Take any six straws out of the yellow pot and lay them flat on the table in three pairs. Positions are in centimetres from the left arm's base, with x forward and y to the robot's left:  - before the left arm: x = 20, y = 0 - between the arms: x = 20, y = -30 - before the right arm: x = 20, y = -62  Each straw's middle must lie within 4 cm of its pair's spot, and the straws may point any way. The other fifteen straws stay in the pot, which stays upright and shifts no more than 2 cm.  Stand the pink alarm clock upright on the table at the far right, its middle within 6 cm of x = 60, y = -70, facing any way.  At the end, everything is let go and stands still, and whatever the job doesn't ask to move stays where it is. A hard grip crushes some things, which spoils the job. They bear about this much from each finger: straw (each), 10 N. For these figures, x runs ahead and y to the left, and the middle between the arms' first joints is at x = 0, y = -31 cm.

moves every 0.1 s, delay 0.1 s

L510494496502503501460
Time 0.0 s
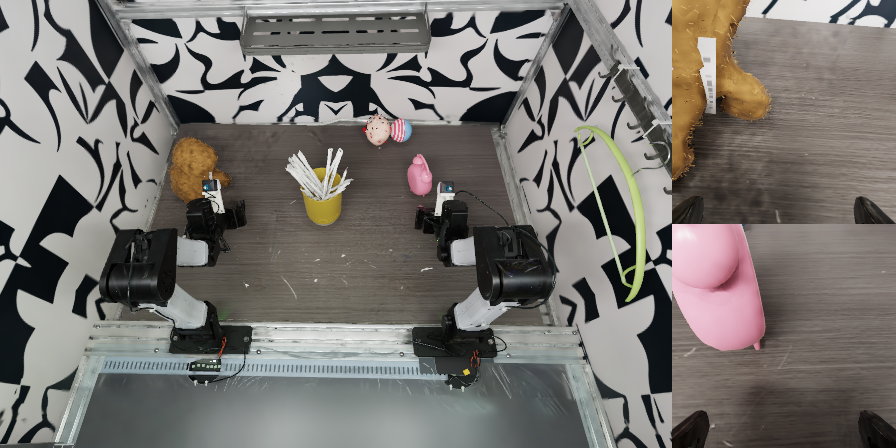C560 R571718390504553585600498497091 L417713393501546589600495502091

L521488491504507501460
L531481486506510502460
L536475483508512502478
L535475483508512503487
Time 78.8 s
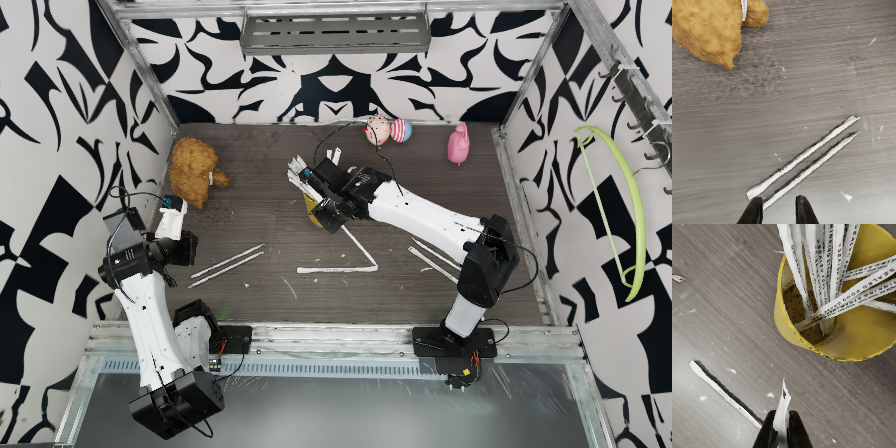C560 R492686363477590537566487574006 L411684347509577563599500486021

R477540481489475484500
R480539481489476485500
R482539481489477485500
R485537482489478485500
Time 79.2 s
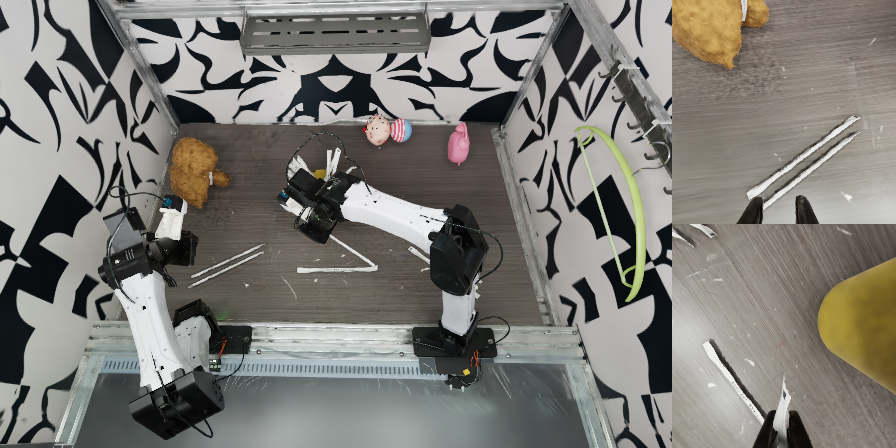C560 R484696359483596524546487588006 L411684347509577563599500486021

R486536483489479486500
R489536484489480486500
R492535484490481486500
R495534485490482487500
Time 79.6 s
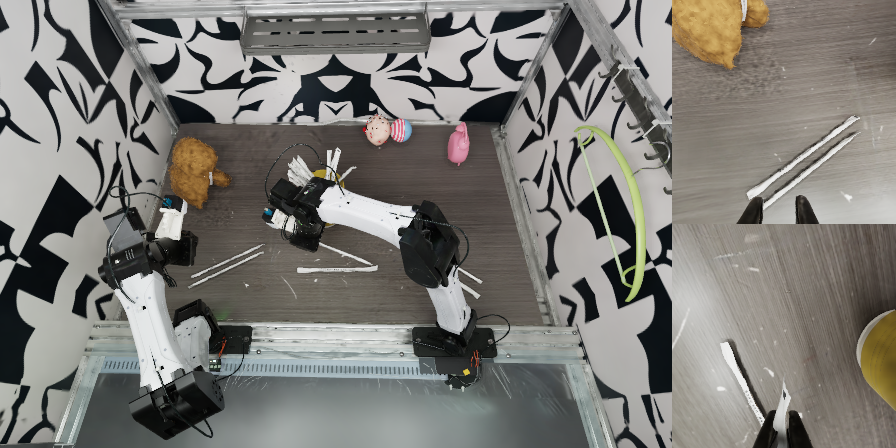C560 R478705355489598514528490596006 L411684347509577563599500486021

R498532486490483487500
R500530489491484488500
R501529490491485489500
R503528490491486489500
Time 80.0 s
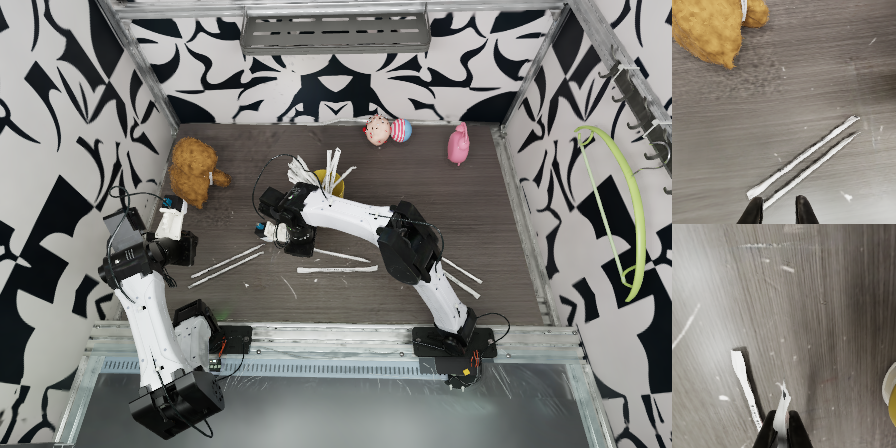C560 R475712354496600507513493599006 L411684347509577563599500486021

R505527490491487489500
R506527491493490491500
R507528492494493493500
R508527493495496494500
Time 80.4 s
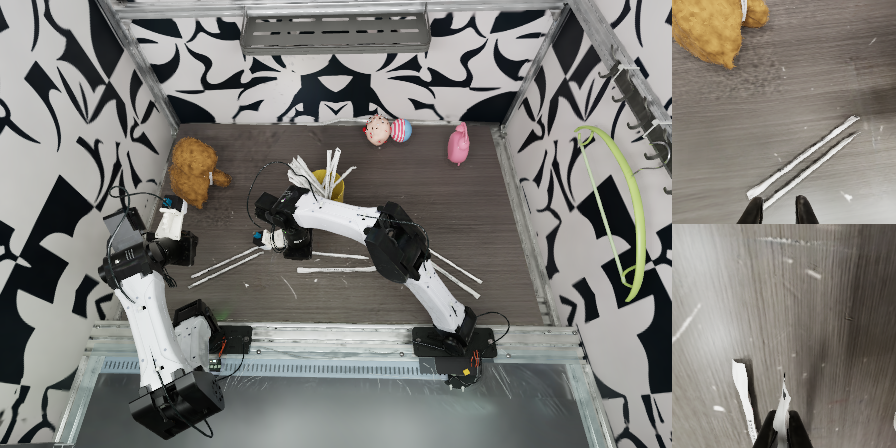C560 R474717353500600504505496600006 L411684347509577563599500486021

R508529493495497495500
R507526494495497495514
R506522494495498495514
R506519494495498495508
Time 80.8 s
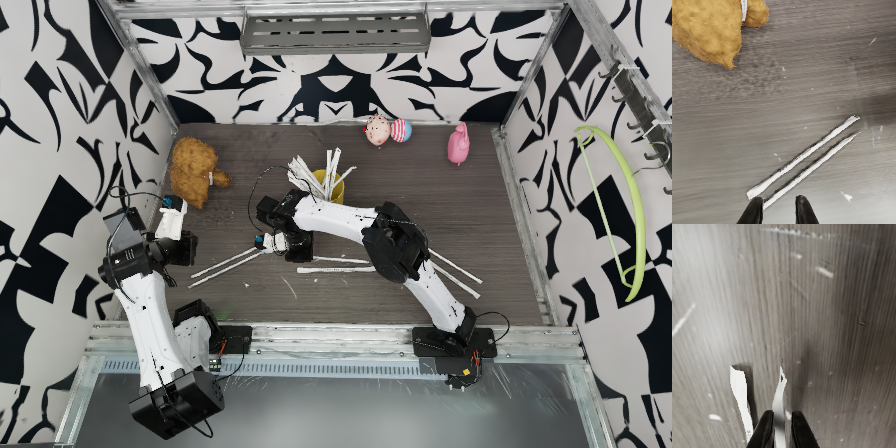C560 R474720353501600504504496600019 L411684347509577563599500486021

R507517494495498495500
R507516494495498495500
R507516494495498495500
R506514495496498496500
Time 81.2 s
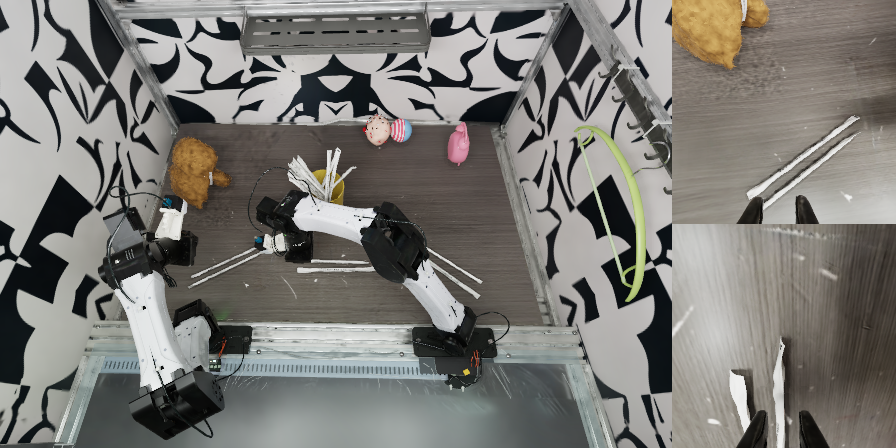C560 R475722352502600502503498600020 L411684347509577563599500486021

R506509496497499497500
R505491497499501499500
R505478499
R513465502503509503500
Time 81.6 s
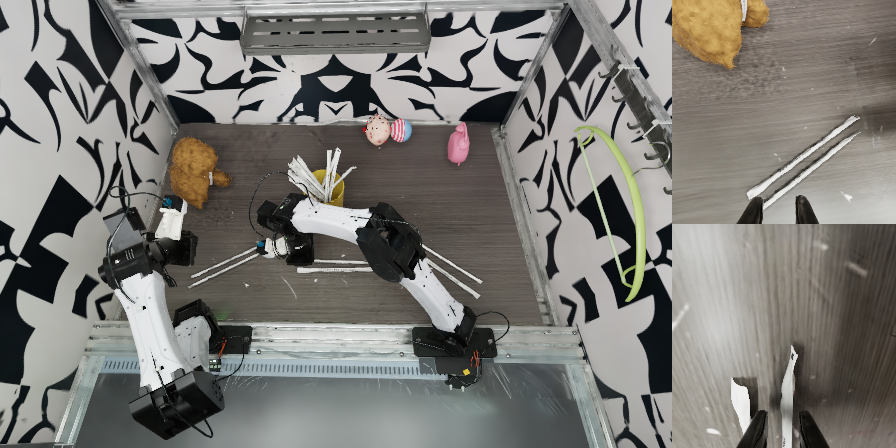C560 R476724351505600499502501600020 L411684347509577563599500486021

R518454506506517508500
R528447508509523512500
R533445512511526515500
R533453514512526515500
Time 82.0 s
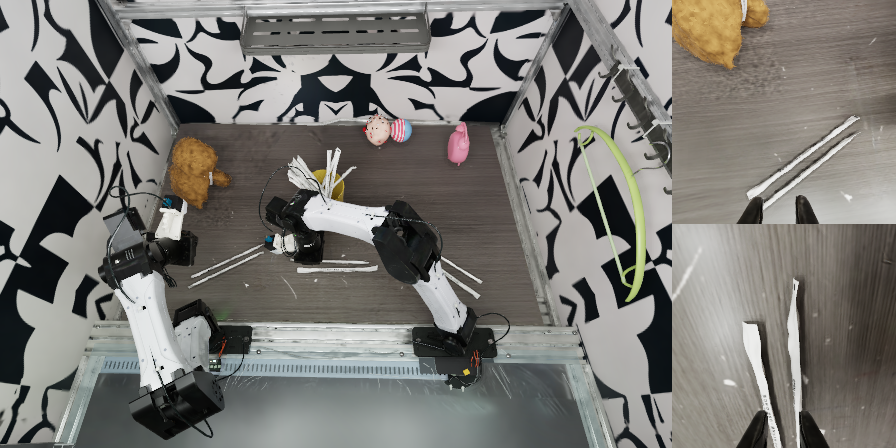C560 R486713349501600502516498599020 L411684347509577563599500486021

R533462514512525514500
R525472513511521511500
R526474513511520511500
R529474514512520511500
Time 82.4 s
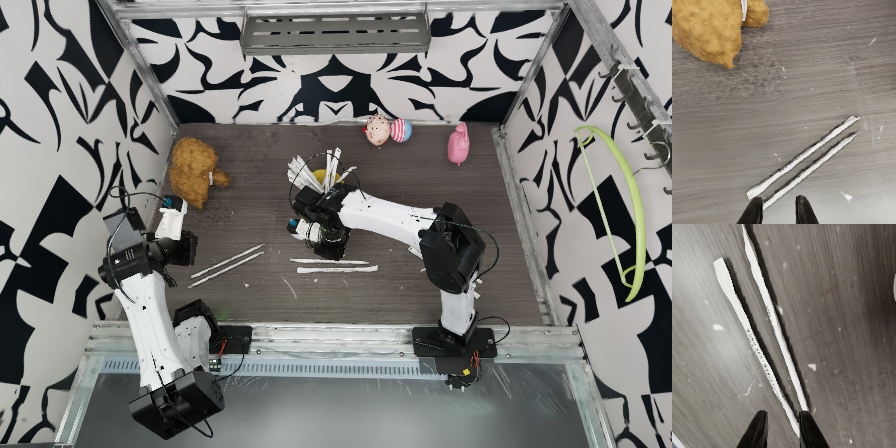C560 R497706350493599508536495593020 L411684347509577563599500486021

R529474514511519511500
R532472514512520511500
R533473514512520511500
R533477513512519510500
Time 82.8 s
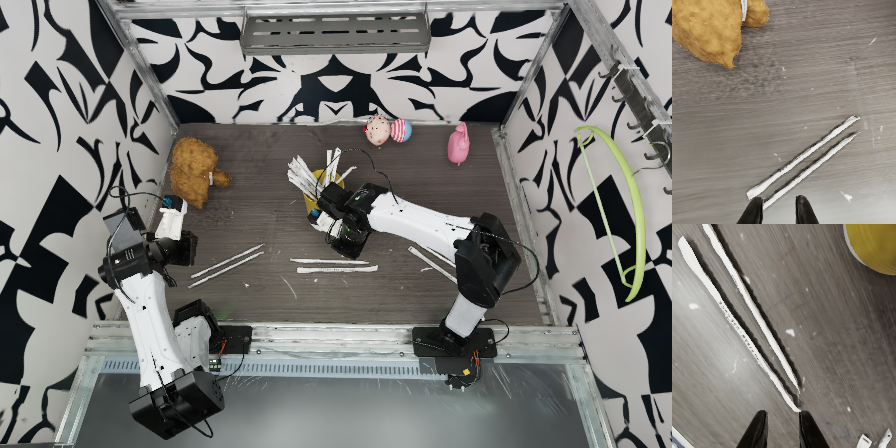C560 R509701350489598516551492586020 L411684347509577563599500486021

R535477513512519510500
R536477513512520511500
R534479513512519510500
R535478512512519510500
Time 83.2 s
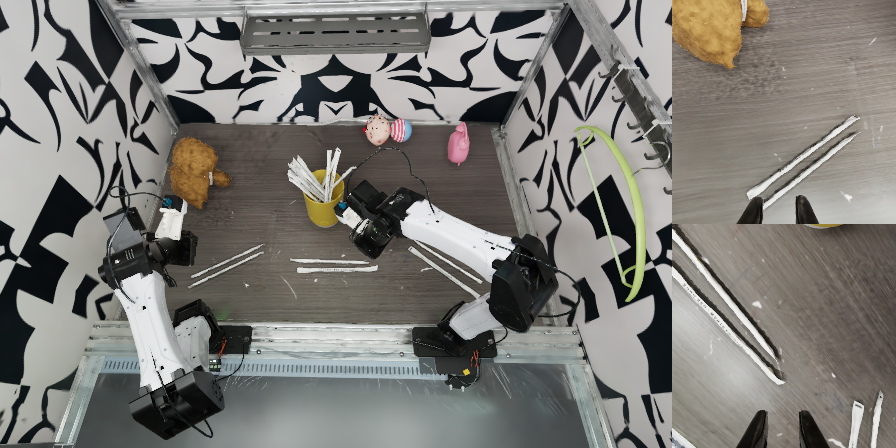C560 R522697351485596524566491575020 L411684347509577563599500486021

R536478512513520510500
R535480511512519509500
R537479511512519509500
R538480511512519509500
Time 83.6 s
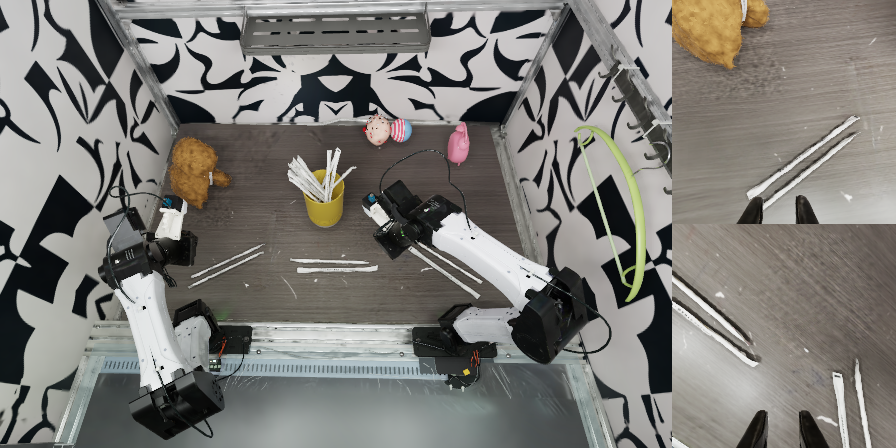C560 R533693351483593534578492562020 L411684347509577563599500486021

R535482510511518508500
R535482507511518508500
R537482506511518509500
R534484505510516508500
